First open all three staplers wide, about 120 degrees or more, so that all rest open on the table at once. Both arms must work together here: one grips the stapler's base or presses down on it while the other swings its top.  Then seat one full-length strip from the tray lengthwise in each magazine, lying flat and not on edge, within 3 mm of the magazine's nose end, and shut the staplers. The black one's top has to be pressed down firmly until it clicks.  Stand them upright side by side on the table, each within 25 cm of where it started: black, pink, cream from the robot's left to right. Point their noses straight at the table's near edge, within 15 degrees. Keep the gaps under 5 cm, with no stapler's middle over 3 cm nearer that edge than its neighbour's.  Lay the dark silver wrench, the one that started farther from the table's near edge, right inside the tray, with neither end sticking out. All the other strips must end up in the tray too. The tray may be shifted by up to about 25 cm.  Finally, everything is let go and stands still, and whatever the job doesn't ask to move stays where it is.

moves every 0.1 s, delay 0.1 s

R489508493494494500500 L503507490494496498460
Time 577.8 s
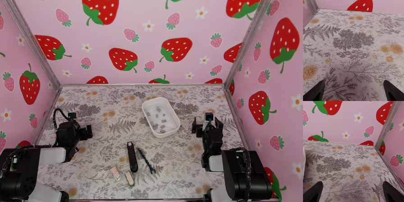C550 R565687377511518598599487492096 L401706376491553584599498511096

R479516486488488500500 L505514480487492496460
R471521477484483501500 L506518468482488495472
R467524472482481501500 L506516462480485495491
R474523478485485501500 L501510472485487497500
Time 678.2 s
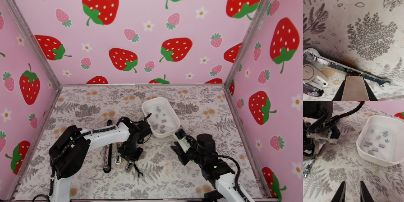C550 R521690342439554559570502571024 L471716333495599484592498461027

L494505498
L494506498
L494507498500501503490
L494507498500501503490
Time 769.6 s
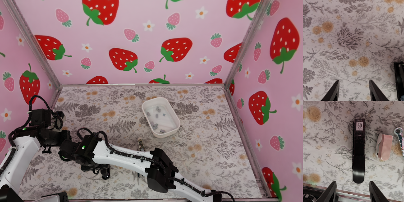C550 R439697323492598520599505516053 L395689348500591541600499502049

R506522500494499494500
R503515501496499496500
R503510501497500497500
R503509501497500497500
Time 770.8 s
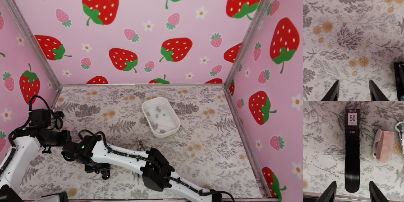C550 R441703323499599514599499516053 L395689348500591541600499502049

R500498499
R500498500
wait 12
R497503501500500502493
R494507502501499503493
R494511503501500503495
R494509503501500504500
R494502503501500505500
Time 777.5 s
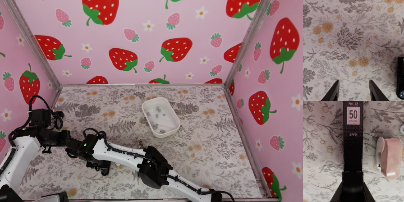C550 R440711328499599514600501501026 L395689348500591541600499502049

R501501502
hold
hold
R501500500500500499516
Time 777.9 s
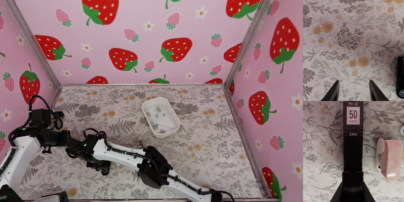C550 R440711328500599514600500501026 L395689348500591541600499502049

R501500500500500499516
R500500500499500499513
hold
R500502498
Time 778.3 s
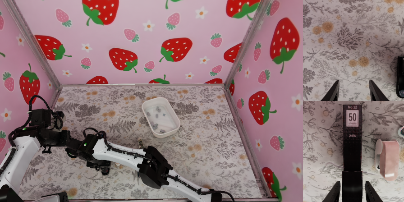C550 R440709329498599516600501501041 L395689348500591541600499502049

R503508497498500498500
R503510496498500497500
R502509497
R496484499501498505500
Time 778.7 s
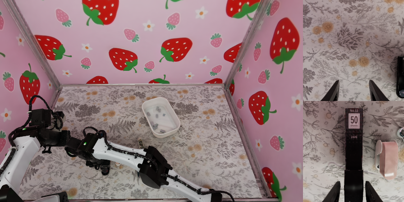C550 R441711329501599515600499501041 L395689348500591541600499502049

R488456502504496513500
R496448513505495514483
R506443523506495514483
R514449529505496512491
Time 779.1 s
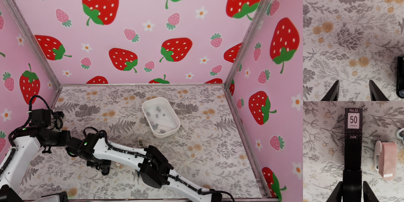C550 R441708330498599516600502503030 L395689348500591541600499502049

R519461535505497509500
R518468536505496508500
R518470535505496508500
R510469525505495509500
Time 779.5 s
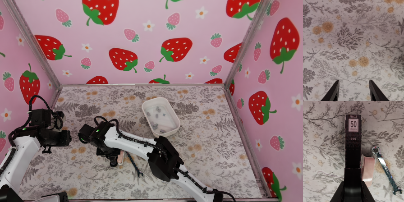C550 R453705341499599516600500503026 L395689348500591541600499502049

R511466526506495509500
R513466528506495509500
R518467532506496508500
R513468528506497508500
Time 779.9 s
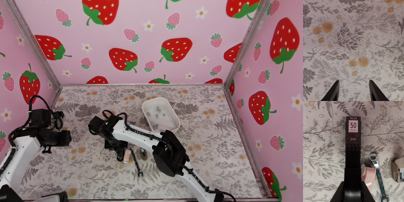C550 R458705348499599515600501505026 L395689348500591541600499502049

R515469530506497507500
R516470530506496507500
R521471532506496507500
R515470525506496507500
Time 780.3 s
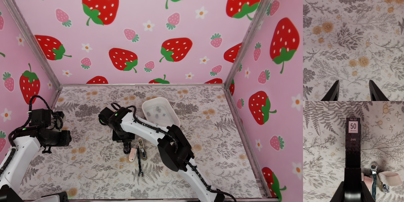C550 R466704357499599516600500505026 L395689348500591541600499502049

R517471528506497506500
R517471529506496506500
R520471533506496506500
R514471526506496506500
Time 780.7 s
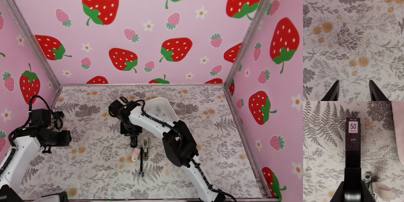C550 R474704365499599516600500506026 L395689348500591541600499502049

R516471528506497506500
R516471529506496506500
R519471533506496506500
R511471527507496506500
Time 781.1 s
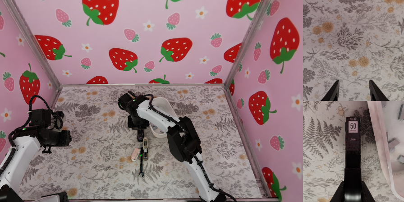C550 R484704374500599515600499506026 L395689348500591541600499502049

R513472531507497506500
R514475532507497505500
R518476537506497505500
R512481530506497504500
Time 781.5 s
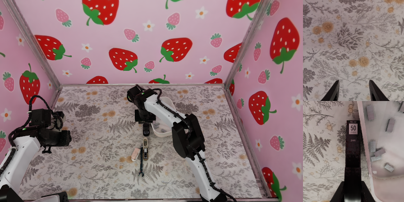C550 R490701381498599516600500507026 L395689348500591541600499502049

R515484531505498503500
R516486532505499503500
R516484536506499504500
R513484532507499504500
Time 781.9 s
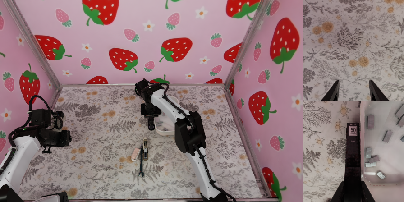C550 R497701390498599516600501506026 L395689348500591541600499502049

R512489527505499503500
R507493522504499502500
R502496520504498502500
R501498517504499502500
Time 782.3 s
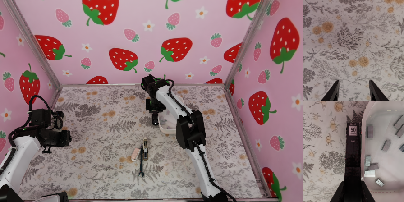C550 R502702398498598518600501504026 L395689348500591541600499502049

R502498515503499502500
R502496514503499502500
R502495514503499502500
R502495513503500502500
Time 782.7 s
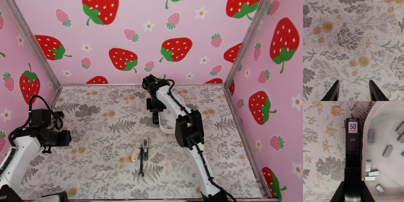C550 R503704400498599517600501504026 L395689348500591541600499502049

R502496512503500502500
R502497512503500502500
R502498511503499502500
R501498510503499502500
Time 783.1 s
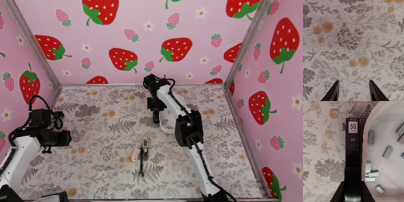C550 R504704401498599517600501504026 L395689348500591541600499502049

R501498509503499502500
R500498509503500502500
R500498509503500502500
R500498509503500502500
R500498509503500501500
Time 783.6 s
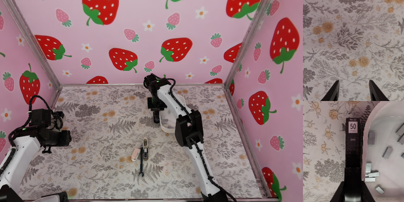C550 R504704402498599517600502504026 L395689348500591541600499502049

R499498508503500501500
R498498506
R498498503
R498498503
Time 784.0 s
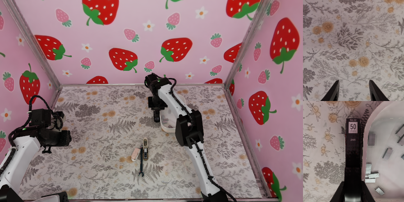C550 R505704403497598518600502504026 L395689348500591541600499502049

R498498503
R498498501
R498498500
R499499500
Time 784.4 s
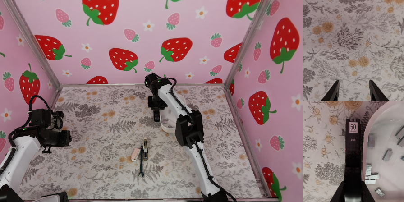C550 R505704404497598519600503504026 L395689348500591541600499502049

hold
R499499498
R500499498
R500499497
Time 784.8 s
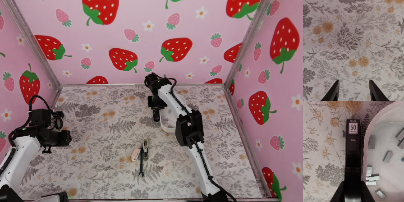C550 R504704405496598520600503504026 L395689348500591541600499502049

R500499497
R500499497
R501499498
R501499498
R501499498
R501499498
R502499498
R492499491499503499500
R482499484499505498500
R471500477499506497500
R462500470498505499500
R459500468497503500500
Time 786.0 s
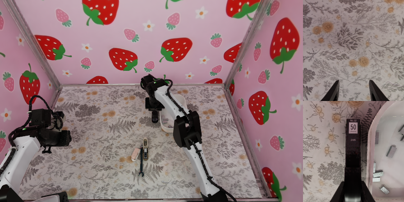C550 R498704399501598519600499501026 L395689348500591541600499502049

R462500469497503500500
R473499476497504500500
R472499481499504501500
R467499484501504503500
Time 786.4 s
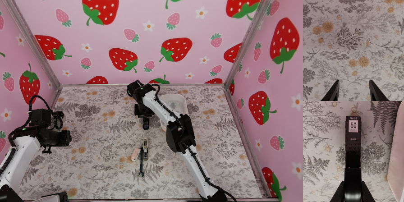C550 R487705390502599516600498501026 L395689348500591541600499502049

R469499487502504503500
R465500482501503503500
R464500478501503503500
R470500480500503503500
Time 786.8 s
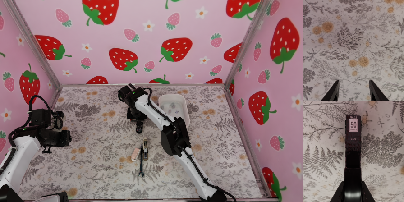C550 R478705385501599516600499500026 L395689348500591541600499502049

R470499478500502503500
R469499477501503503500
R472499480501503504500
R471499475501502504500
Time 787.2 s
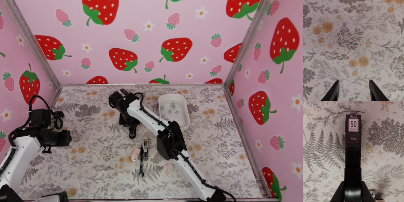C550 R469706377500599516600500499026 L395689348500591541600499502049

R473499470500502504500
R480497475500502504500
R486494467498502504500
R490495460497502503500
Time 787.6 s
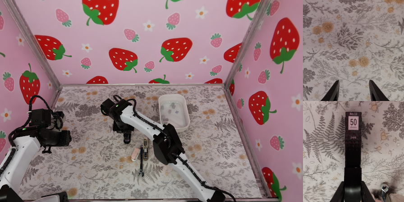C550 R463707369500598518600500498026 L395689348500591541600499502049

R494496457496502503500
R493496453495501503500
R493497454495500503500
R494497457495500503500
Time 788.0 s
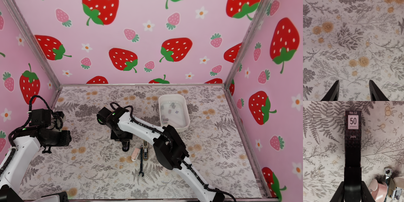C550 R463707357501599516600499498026 L395689348500591541600499502049

R494497469495501503500
R496497472495501502500
R497498475495500502500
R499498473495499502500
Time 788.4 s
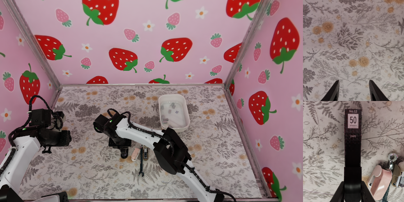C550 R462707349501599514600499498026 L395689348500591541600499502049

R499498473495499501500
R498498475495499501500
R498498478495499501500
R499499482495499501500
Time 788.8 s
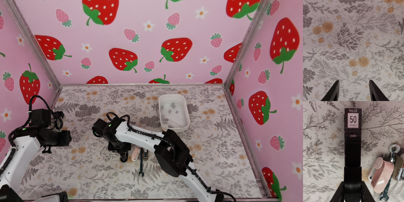C550 R462707344501599514600499500026 L395689348500591541600499502049

R500500482494500501500
R500501481494500501500
R500502479493500501500
R500502479493499500500
